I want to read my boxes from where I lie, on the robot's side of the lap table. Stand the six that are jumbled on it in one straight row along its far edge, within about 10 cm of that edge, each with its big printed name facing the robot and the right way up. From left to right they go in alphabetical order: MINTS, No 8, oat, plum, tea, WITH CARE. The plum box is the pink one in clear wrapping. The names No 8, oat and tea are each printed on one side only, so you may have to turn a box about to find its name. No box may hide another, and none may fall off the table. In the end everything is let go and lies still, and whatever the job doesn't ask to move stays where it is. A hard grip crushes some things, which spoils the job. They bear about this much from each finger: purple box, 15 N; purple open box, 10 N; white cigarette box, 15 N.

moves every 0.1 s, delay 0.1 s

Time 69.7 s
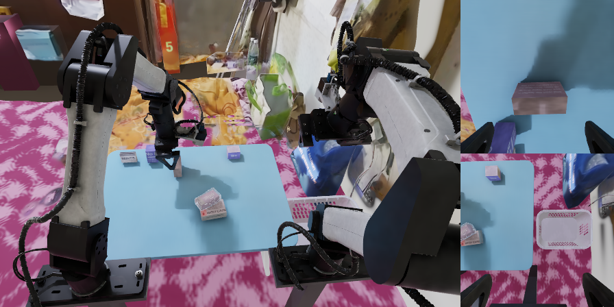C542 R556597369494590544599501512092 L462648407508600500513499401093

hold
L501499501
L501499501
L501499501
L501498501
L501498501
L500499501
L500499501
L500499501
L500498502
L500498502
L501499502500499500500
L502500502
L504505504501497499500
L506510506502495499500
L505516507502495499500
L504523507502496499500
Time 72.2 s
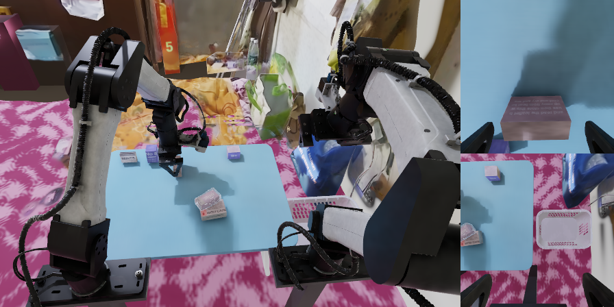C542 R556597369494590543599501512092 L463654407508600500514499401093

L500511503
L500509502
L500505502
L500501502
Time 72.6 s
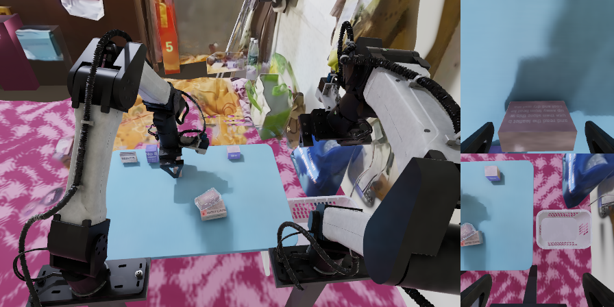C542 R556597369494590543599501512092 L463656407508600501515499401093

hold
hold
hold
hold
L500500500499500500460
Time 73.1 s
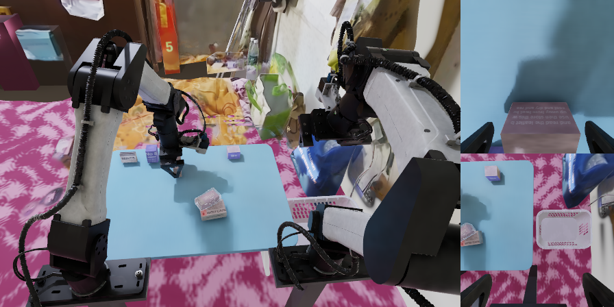C542 R556597369494590544599501512092 L464656408509600501516500401093

L500500500499500500460
L500500500499500500474
L500499501500500500493
L500499501500500500494
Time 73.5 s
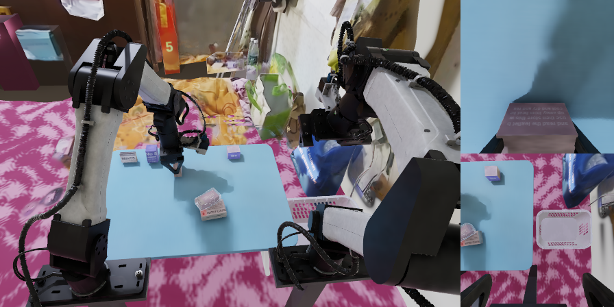C542 R556597369494590544599501512092 L464657407509600501516499401055

L499499501500500500494
L500499501500500500504
L501480507502499500500
L502461513504498499500
L501451514504488499500
L500446511504480499500
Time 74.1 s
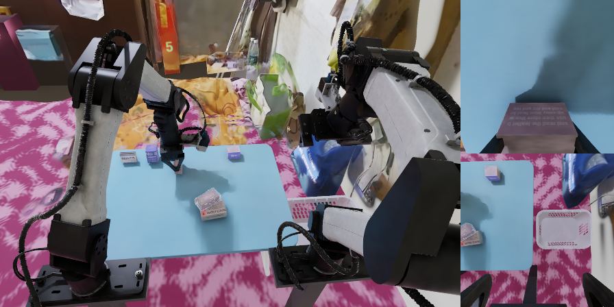C542 R556597369494590544599501512092 L464653410509600502518500402055

L497462510501461500500
L496480513499446500500
L495489516499434501500
L493494516498428501500
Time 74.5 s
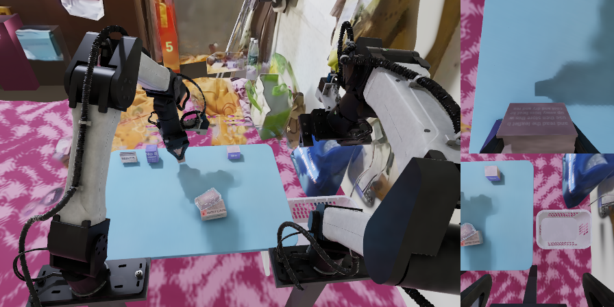C542 R556597369494590544599501512092 L465646415510599506557500418055

L491498517498425502500
L491498518498425502500
L492502520499431503500
L493507520500437503500
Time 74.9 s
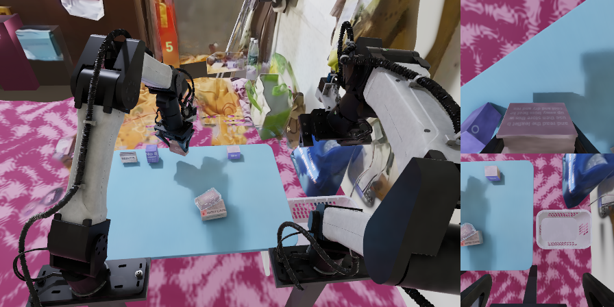C542 R556597369494590544599501512092 L464647421506599508596496474055

L495512518502455503500
L496515516504470503500
L495514507503484504500
L494511502502493504500
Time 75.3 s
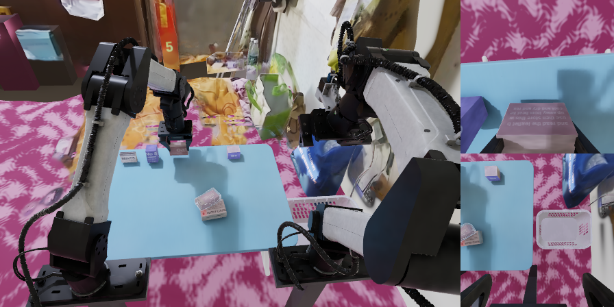C542 R556597369494590544599501512092 L463653422503600506599496510055

L494508501502497505500
L493510498501499505500
L493510497501499505500
L493509498501500505500
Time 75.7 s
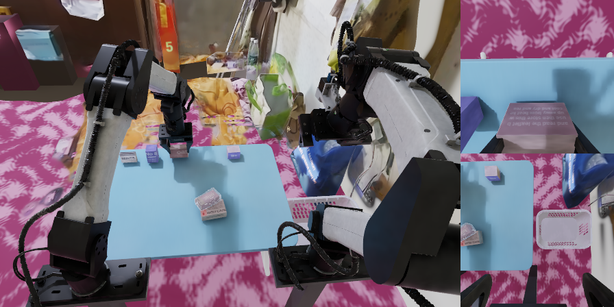C542 R556597369494590544599501512092 L463655422503600505599497512055

L494505501502500504500
L494503503503500504500
L495503503503500504500
L495503503503500504500
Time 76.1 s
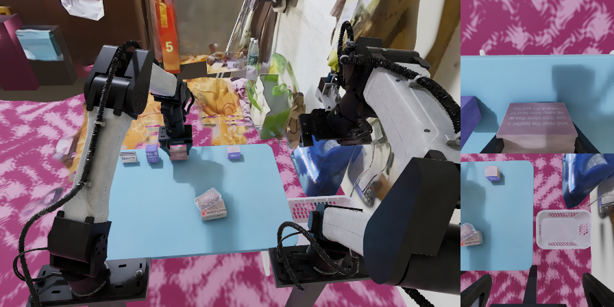C542 R556597369494590544599501512092 L463656421502600505599497512055

L495502502503500504500
L497500502502500503500
L498498502
L499498502
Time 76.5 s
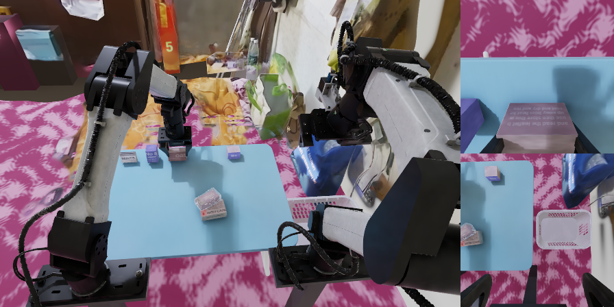C542 R556597370494590544599500512092 L462657421500600506599499512055

L499498502
L499498502
L499498502
L499498502
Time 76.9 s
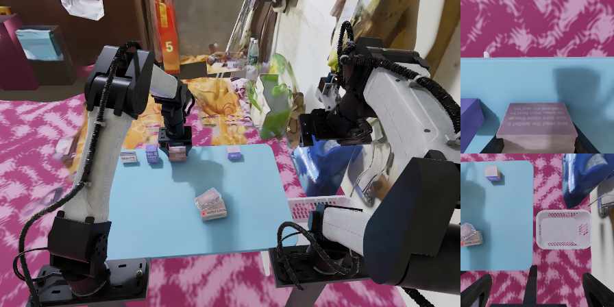C542 R556597370494590544599500512092 L462657421499600506599500512055

L499498502
L499498502
L499498502
L499498502
L499498501501500500530
L499498501501500500530
L501483506504500499519
L504468510507500497500
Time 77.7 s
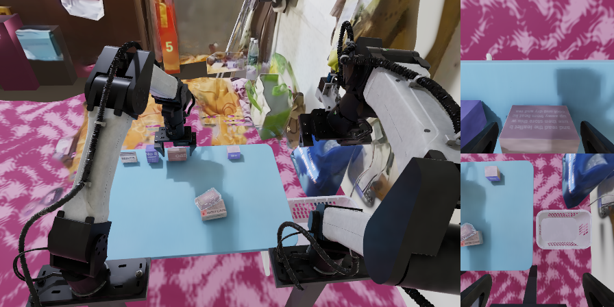C542 R556597370494590544599500512092 L461657422498600507599502512084

L505453514510500496500
L506440517513500495500
L511443510509497493500
L515453500502496491500
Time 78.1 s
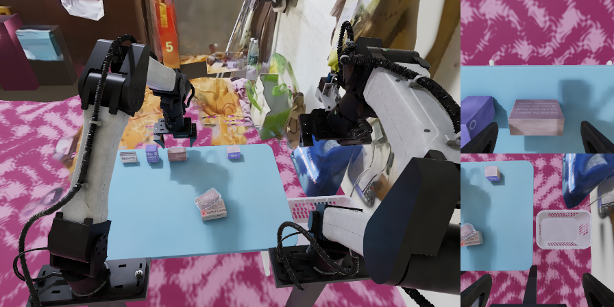C542 R556597370494590544599500512092 L462645426499598517599498513085

L523468473488489488500
L532474450477485484500
L542478420464479482500
L547480399455475480500
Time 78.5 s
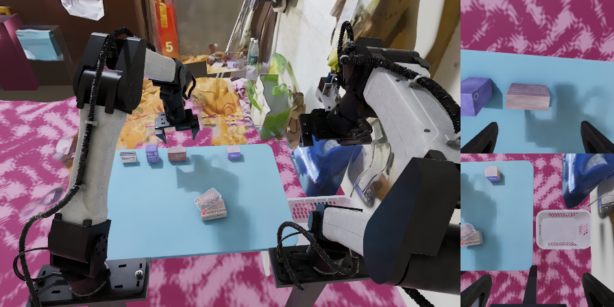C542 R556597370494590544599500512092 L467642418505600505596493526085

L549475396453472479500
L549472397453471479500
L543472411458474481500
L539472423463478483500
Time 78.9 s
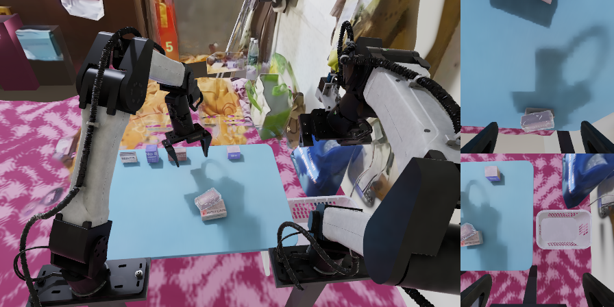C542 R556597370494590544599500512092 L480641392524593471586494551085

L528482448476485488500
L519492468487491493500
L513505477491495496500
L512516481492497496500
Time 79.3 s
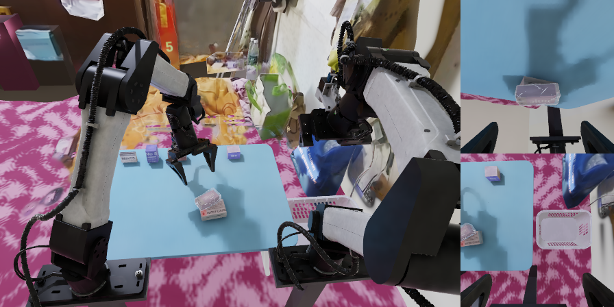C542 R556597370494590544599500512092 L485642380531586459580500560085

L512512484493498496500
L511508485492498495500
L509504487492498495500
L508501487492497496500
